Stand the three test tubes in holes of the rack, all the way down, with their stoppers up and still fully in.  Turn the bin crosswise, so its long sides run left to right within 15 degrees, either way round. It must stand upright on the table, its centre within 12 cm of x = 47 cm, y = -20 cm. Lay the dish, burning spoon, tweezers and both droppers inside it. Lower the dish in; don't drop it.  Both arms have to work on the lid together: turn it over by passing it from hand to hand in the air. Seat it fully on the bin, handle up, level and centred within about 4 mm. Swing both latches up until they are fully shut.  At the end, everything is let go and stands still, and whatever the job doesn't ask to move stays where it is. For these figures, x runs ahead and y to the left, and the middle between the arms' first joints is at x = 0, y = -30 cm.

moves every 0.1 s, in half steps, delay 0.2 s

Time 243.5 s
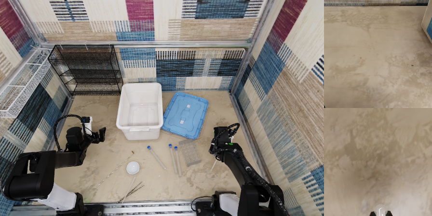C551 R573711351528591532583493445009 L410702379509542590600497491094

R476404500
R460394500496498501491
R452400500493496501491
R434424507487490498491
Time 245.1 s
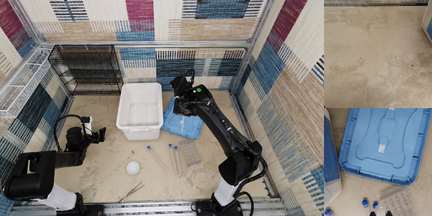C551 R519662381506591542599498489009 L410702379509542590600497491094

R372504575524462509491
R365506586532462512491
R357502595540462515491
R353496602544462520491
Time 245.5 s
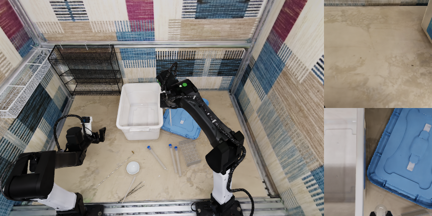C551 R501661390496588548600501508009 L410702379509542590600497491094

R348490606548462522491
R359496600545464522491
R371506589540468518491
R401536566525474510491
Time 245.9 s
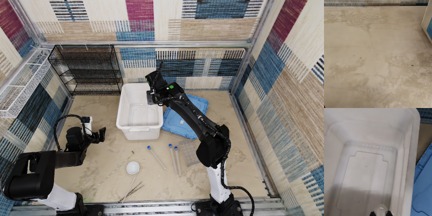C551 R482664403481578560597504525009 L410702379509542590600497491094

R424556550514482504491
R448582532502488496491
R463598522494492490491
R471610515490496485491
